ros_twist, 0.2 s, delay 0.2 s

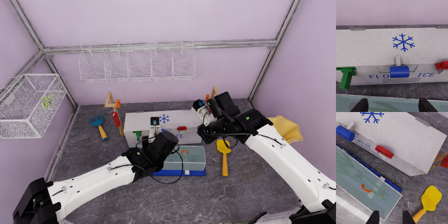R 325 -141 255, 50 26 -83, 53 -85 5, 29. L 337 37 209, 85 -3 -52, -3 -100 1, 60. Camera -62 11 809, 67 -3 -74, -5 -100 -1

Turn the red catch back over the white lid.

right_twist: {linear: {x: 0.008, y: 0.067, z: -0.003}, angular: {x: -0.15, y: -0.01, z: 0.41}}
right_gripper: {position: 0.030}
left_twist: {linear: {x: -0.020, y: 0.142, z: 0.037}, angular: {x: -0.07, y: 0.16, z: -0.04}}
left_gripper: {position: 0.060}
